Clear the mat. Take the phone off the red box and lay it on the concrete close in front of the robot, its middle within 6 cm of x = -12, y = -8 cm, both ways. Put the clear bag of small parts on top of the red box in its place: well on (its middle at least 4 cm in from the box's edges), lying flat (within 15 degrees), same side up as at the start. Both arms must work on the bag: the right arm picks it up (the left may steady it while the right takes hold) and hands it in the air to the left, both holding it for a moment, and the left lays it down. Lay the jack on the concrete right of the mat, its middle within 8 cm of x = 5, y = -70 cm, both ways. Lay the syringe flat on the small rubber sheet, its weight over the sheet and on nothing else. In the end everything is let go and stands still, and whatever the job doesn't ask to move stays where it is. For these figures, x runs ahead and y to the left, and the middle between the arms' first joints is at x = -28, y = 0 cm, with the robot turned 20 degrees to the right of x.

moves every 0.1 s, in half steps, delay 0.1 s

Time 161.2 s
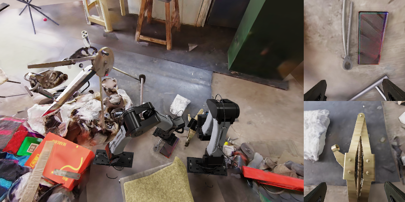C559 R584763359512580558589517458089 L525756330500600498584499446088

R502532498500510498500
R511520493498508498500
R510512483496506496500
R508504479496504496500
R508504481494504495500
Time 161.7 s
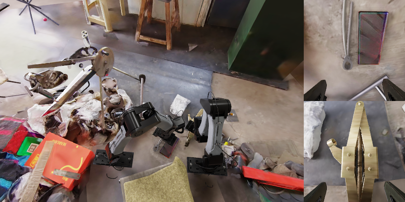C559 R583768358514581557588516455089 L525756330500600498584499446088

R506516501498502498500
R504530515502502498500
R506548517
R508552515
R510538503
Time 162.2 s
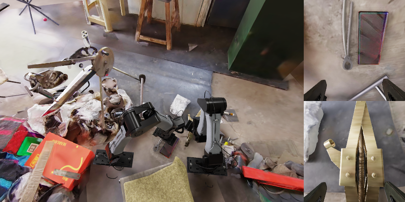C559 R583774361515580559588517455089 L525756330500600498584499446088

R518526504498506498500
R523520507498506498500
R524516505498506498500
R524514505
R520514504
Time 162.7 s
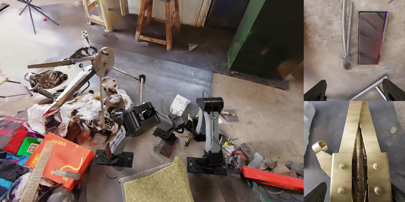C559 R584780363516580558587517453089 L525756330500600498584499446088

R518512504
R509510491494498497500
R504510480492498497500
R501510474492496497500
R497510472490496497500
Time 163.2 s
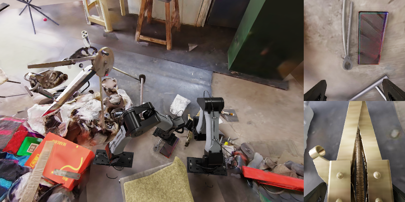C559 R585781365516579559586517453089 L525756330500600498584499446088

R499506476492496497500
R498504480494496497500
R500504478492496497500
R502504478492496497500
R502504478494498497500
R500504478494498497500
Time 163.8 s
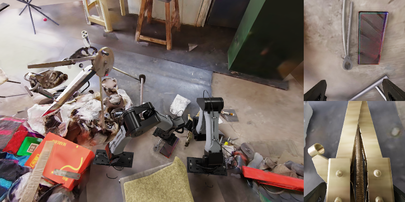C559 R585781365516580558587517453089 L525756330500600498584499446088

R502504480494498497500
R501502488
R501502494
R500502496
hold
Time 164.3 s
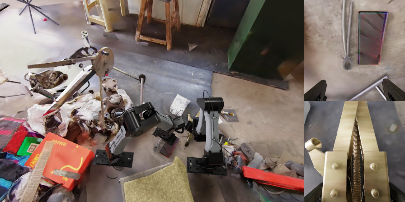C559 R585781362516581556587515454089 L525756330500600498584499446088

hold
hold
hold
hold
R502500500500500500460
R502500500500500500460
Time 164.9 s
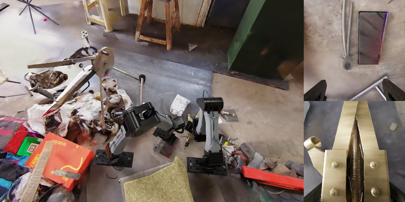C559 R585782362516581556587515454089 L525756330500600498584499446088

R502500500500500500460
R502500500500500500460
R502500500500500500460
R504480500
R506462499
R508436499
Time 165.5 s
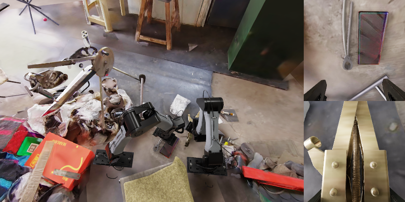C559 R585782362516581556588515454072 L525756330500600498584499446088

R509412507
R510404533516504502490
R510400559526504501490
R508418573530504499490
R509434569530504499490
